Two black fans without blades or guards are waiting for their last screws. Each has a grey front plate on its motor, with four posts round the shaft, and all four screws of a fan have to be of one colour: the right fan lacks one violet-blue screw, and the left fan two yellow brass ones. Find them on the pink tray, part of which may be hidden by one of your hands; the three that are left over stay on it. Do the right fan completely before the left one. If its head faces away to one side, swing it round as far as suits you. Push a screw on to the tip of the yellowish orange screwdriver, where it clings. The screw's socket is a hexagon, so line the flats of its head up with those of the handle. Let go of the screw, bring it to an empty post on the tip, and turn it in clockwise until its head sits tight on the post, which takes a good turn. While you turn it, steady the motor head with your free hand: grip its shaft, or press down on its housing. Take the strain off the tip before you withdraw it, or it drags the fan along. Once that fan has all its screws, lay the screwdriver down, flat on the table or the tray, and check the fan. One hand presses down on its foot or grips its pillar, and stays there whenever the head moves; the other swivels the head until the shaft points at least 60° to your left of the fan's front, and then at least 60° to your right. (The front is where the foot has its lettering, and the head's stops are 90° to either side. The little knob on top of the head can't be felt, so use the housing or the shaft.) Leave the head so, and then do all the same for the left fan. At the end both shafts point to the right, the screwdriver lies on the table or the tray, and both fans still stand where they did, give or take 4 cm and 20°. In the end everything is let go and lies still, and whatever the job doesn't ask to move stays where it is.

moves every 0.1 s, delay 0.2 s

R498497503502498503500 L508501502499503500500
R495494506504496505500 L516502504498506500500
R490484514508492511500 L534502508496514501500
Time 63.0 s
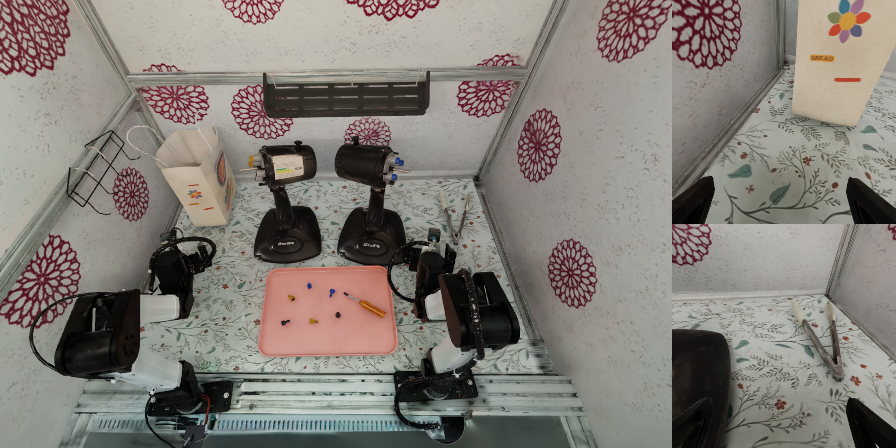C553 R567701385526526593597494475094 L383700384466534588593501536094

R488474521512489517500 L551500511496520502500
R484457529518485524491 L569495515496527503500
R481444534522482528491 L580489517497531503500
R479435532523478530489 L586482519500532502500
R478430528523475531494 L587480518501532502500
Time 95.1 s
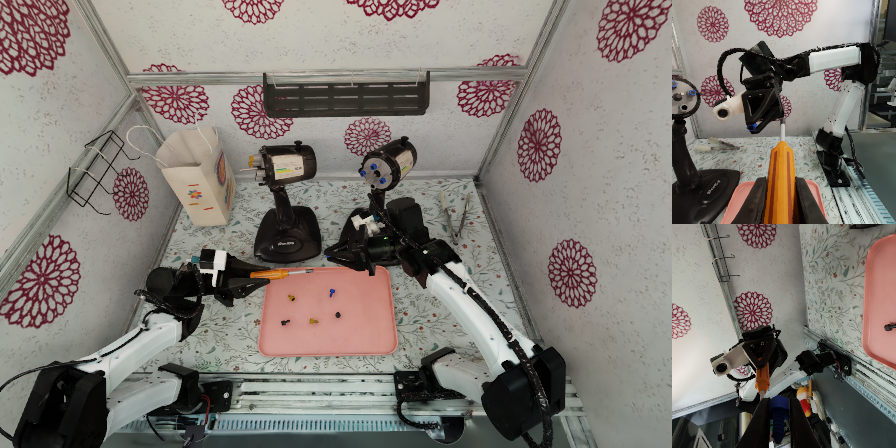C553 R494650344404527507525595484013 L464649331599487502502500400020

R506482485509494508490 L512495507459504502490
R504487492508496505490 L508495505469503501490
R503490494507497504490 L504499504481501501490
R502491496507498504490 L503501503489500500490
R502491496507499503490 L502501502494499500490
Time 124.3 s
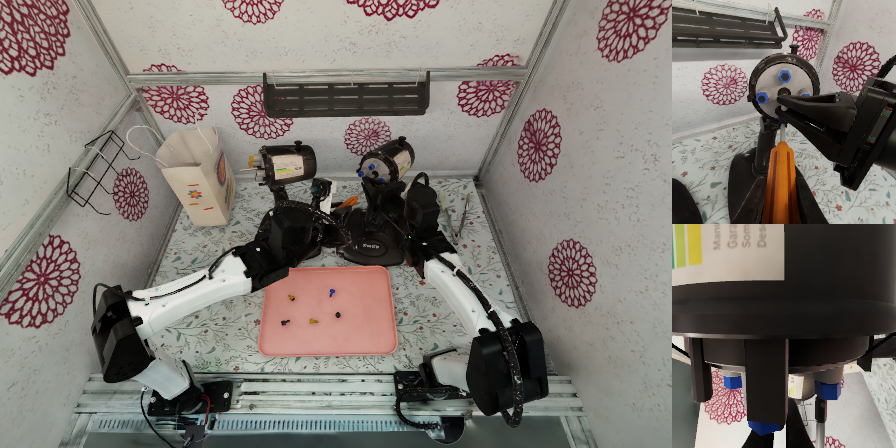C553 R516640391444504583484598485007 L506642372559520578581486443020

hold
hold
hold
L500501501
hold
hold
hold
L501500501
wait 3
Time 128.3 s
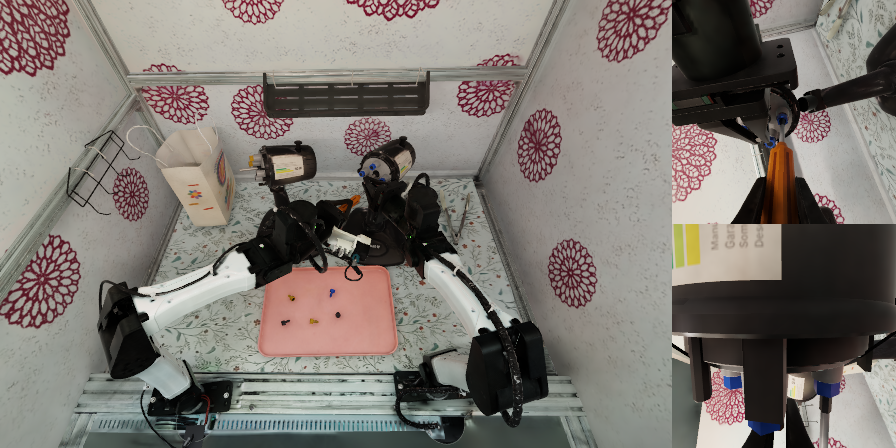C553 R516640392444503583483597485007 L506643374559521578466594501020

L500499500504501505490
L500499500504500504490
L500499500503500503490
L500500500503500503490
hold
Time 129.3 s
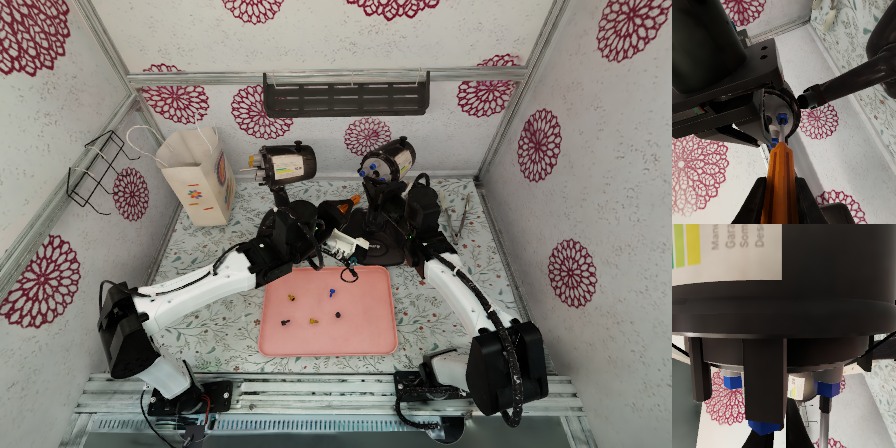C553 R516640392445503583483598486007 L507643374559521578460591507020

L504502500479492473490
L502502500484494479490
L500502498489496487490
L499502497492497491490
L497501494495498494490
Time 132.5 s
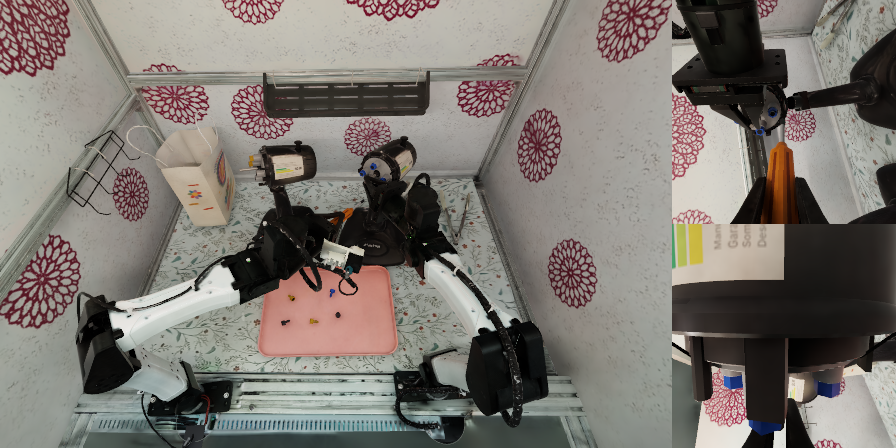C553 R517640392445503584484598486007 L501643363559523577479597487020

L519555497467483475500
L522566500464480473500
L521567500463477472500
L519562497465475470500
L517559494466473468500
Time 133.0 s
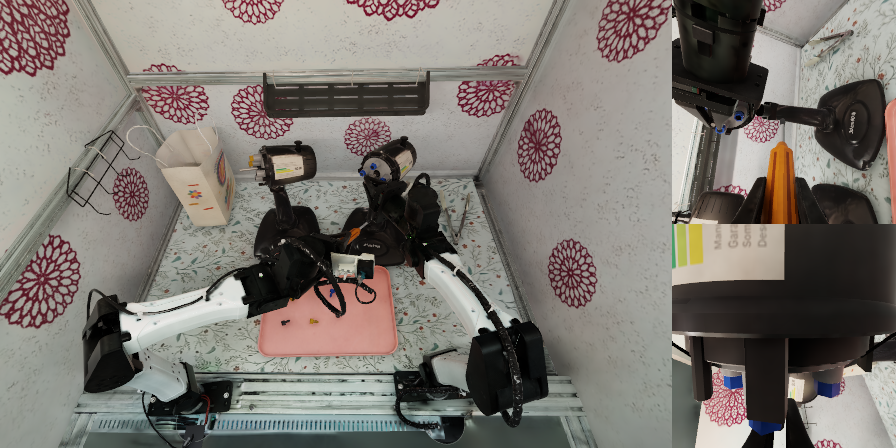C553 R517640392445503584484598486007 L508659357555534576514586451020

L515558492468471468500
L513560492469469468500
L511561491471467468500
L509562490472466468500
L506559488475465468500
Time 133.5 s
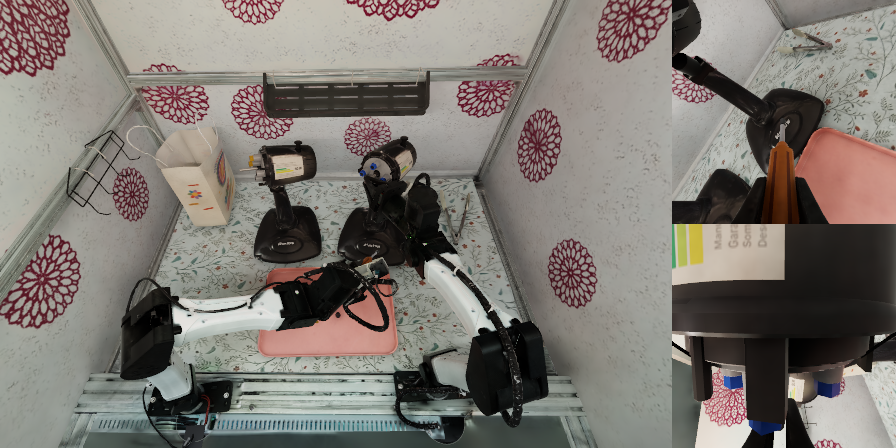C553 R517640392445503584484598486007 L516679351549546574553553433020

L504556488477465469500
L502547492483471474500
L500540496488476479500
L498532502494483487500
L496530505498488493500
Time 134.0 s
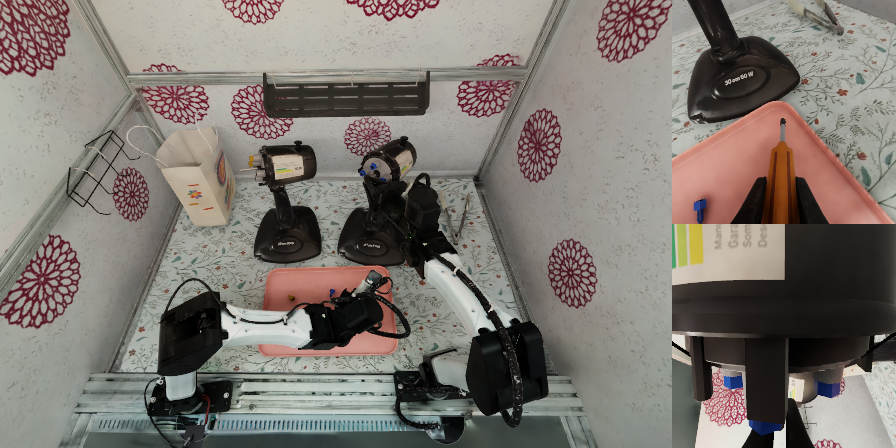C553 R517640392445503584484598486007 L520700343541555573584508447020

L494529504501492498500
L492528502502495501500
L492527500503496502500
L493525499503497503500
L493526499503497503500
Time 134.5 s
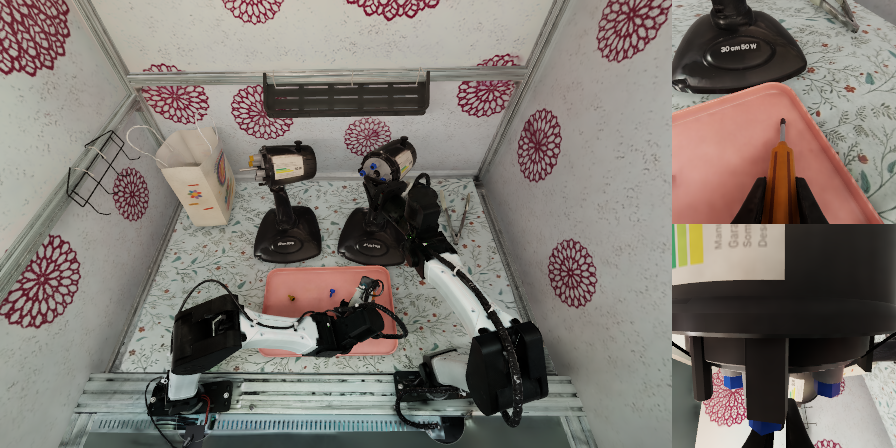C553 R517640392445503584484598486007 L520709342539555574590496456020

L492531497502497505500
L490535496501498507500
L489538495499499509500
L488537496498500510500
L488536497498501511500
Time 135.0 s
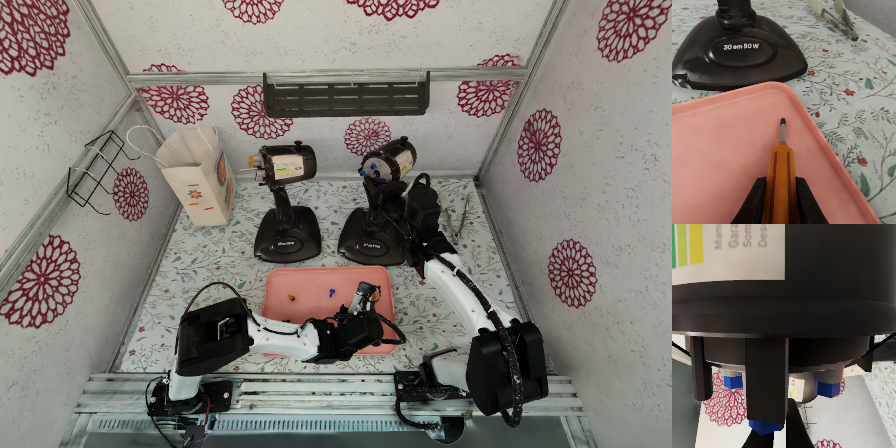C553 R517640392445503584484598486007 L521710342540550577591492458020

L488535497497501511500
L488535497497501512500
L488535497497501512500
L488535497497501512500
L488531497497501512500
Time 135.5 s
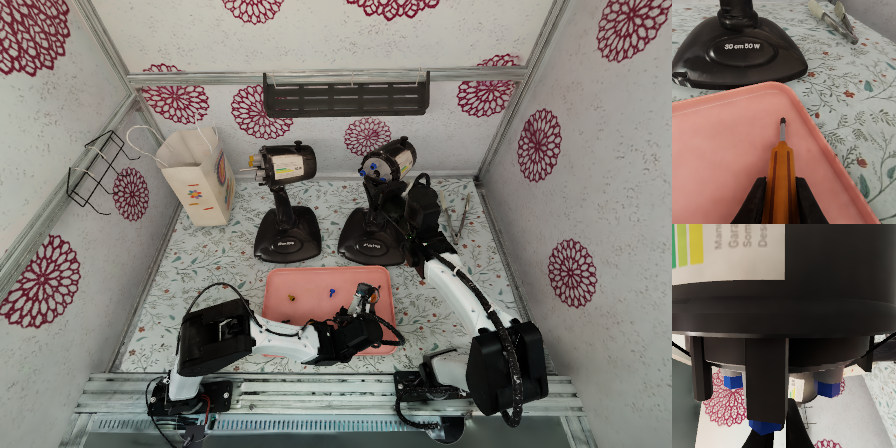C553 R517640392445503584484598486007 L521712341540549578591491459020

L489519500499500509500
L492506501500499505500
L493502502501499504500
L494501502501499503500
L496499502
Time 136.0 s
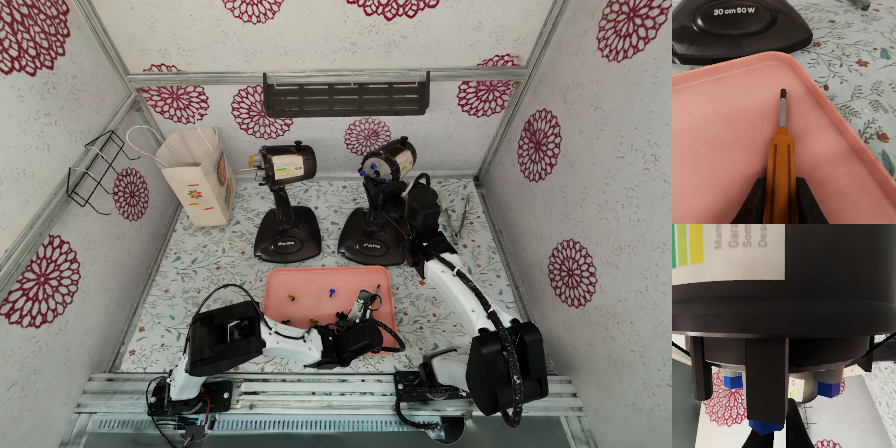C553 R517640392445503584484598486007 L519719339537554575590497457020

L497498503
L497498503
L498498502
L498498502
L498498502
L499498502
L499498502
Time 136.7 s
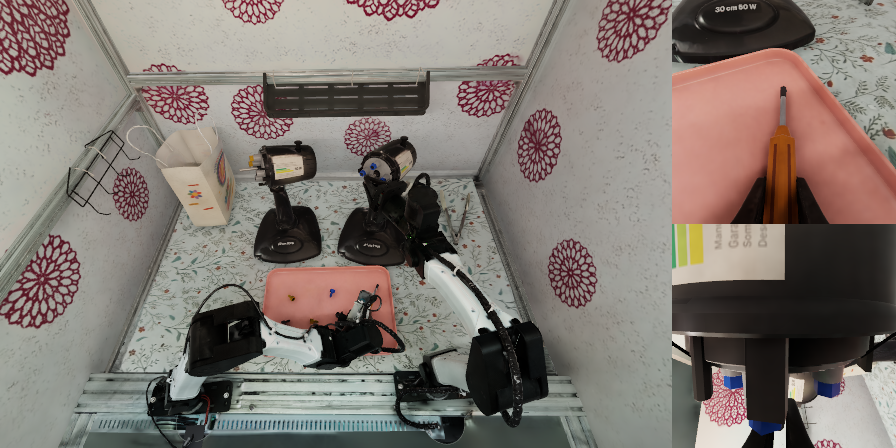C553 R517640392445503584484598486007 L518720340536555575590499457020

L500498501
L500498501
hold
L500498501
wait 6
L499499503500500500519
L498500505500499500519
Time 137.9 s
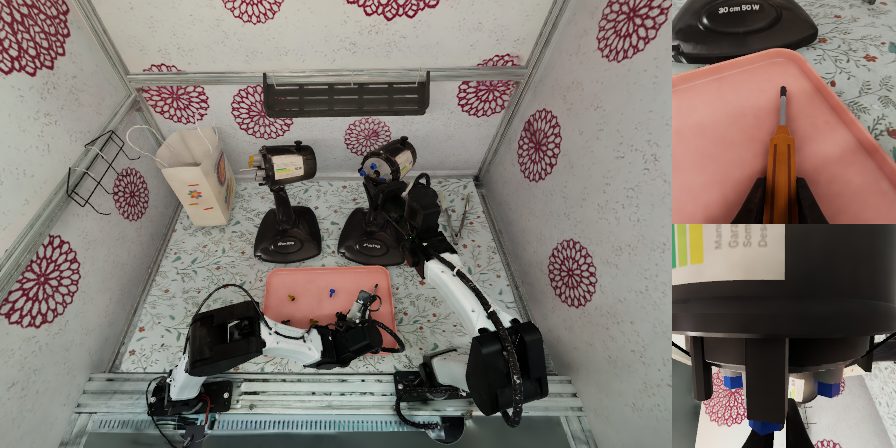C553 R517640392445503584484598486007 L518720340535555576591500458020

R500500500500500500534 L502497504501500498511
R500500500500500500534 L506496501500501497500
R500502500499500500524 L507496500500501497500
R500506500497500499500 L507496500500501497500
R500507500497500499500 L507496500500501497500
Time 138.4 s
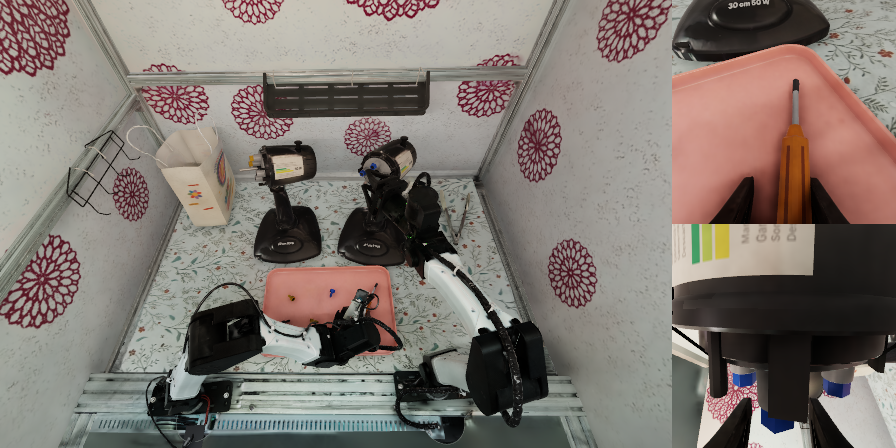C553 R517638392445500584483598489040 L515721341533556576591503459038

R500506500497500499500 L507496500500501497500
R500510501494502497500 L506490497
R500514501491505495500 L504485493500501498500
R501514500488508491500 L503468496500502497500
R502513498487512487500 L503451499500503495500
R502512496486514483500 L508440521503507489511
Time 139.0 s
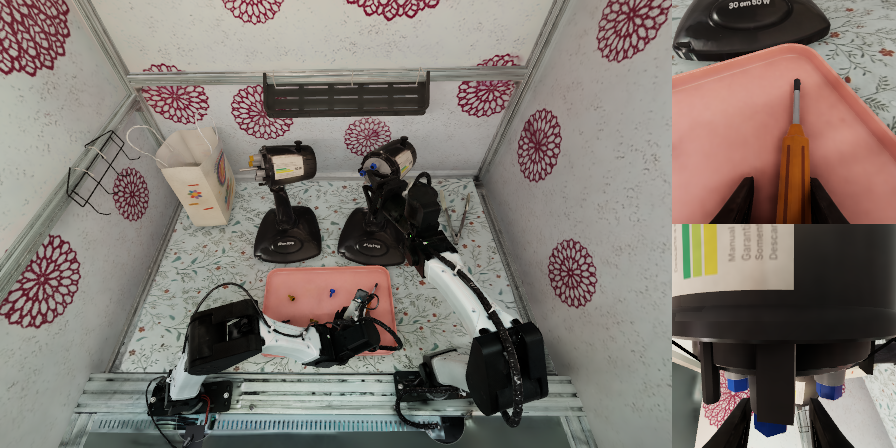C553 R518640393449507586485597483040 L514720341531557576591505459038

R505513495486516480500 L511438542505511484511
R508514497485517477500 L510448560508512482515
R510517498485518474500 L513453565510514480510
R508519502486516475500 L521454564512518476514
R507522504487514477500 L528453563515521473510
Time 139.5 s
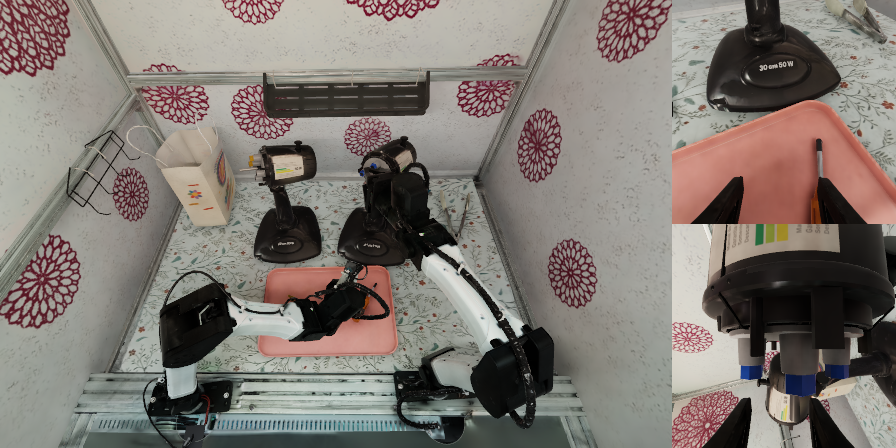C553 R517636391466524591499597474040 L510705360539551576590497456057

R505520503490510482500 L531457562519527471515
R503517501492506487500 L535458562524532471511
R502516500494503491500 L539449556530537470512
R500515500495502493500 L542438550535540469508
R499514501496501494500 L539440540538540471505
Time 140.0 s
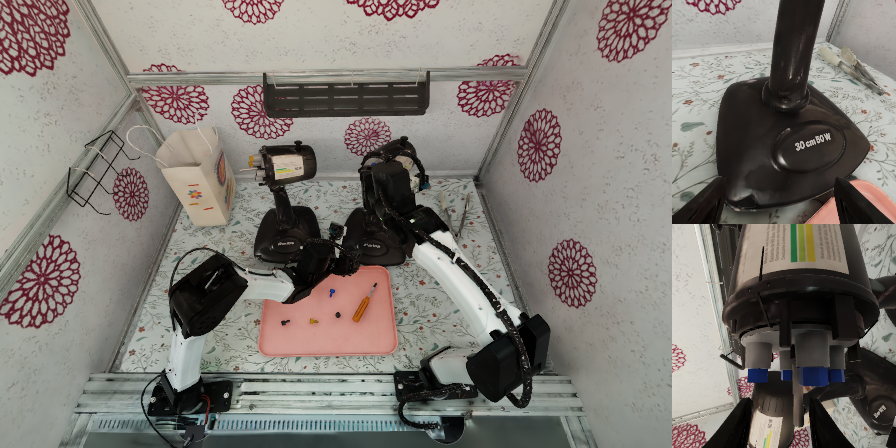C553 R518637392481535592511594466040 L509704391563532571577483439080

R497513501496500495500 L533448532538539475500
R497512501497500495500 L534457521532531482500
R497511501497499496500 L537463513527524487500
R497510500497499497500 L546462502520517490500
R498507500 L552463496515512492500
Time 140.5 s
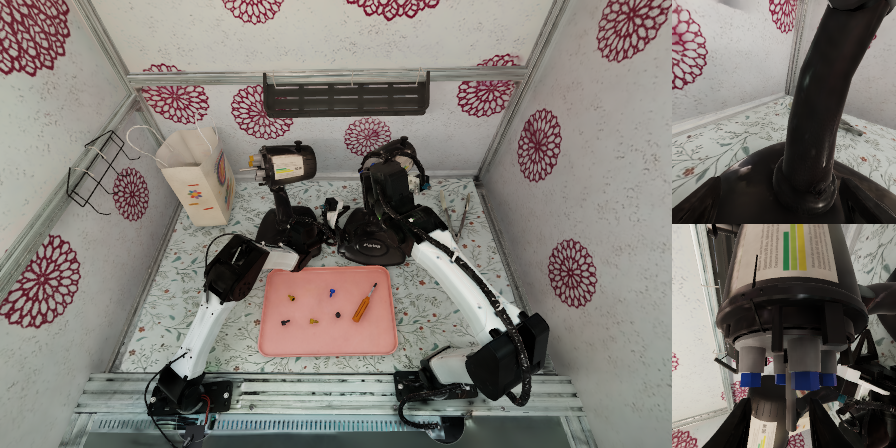C553 R518639392483537591513593465040 L516698414586496551550490414084

R499504500 L547470491511509494500
L544473488509508494500
L533476485508506495500
L524479485507505495500
L517483486506504496500
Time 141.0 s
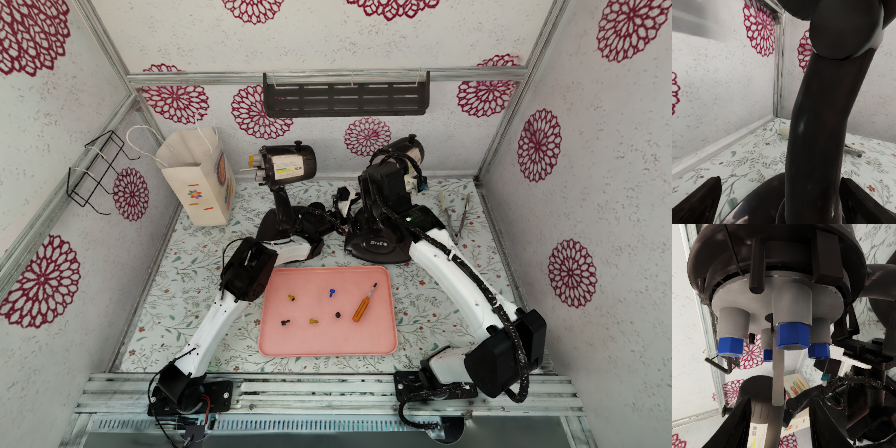C553 R518640392483540590515592463040 L528691418590488543543497410084

L513483489506503496500
L512482490506503495500
L512481490506503495500
L510484490506503495500
L507490492504503496500
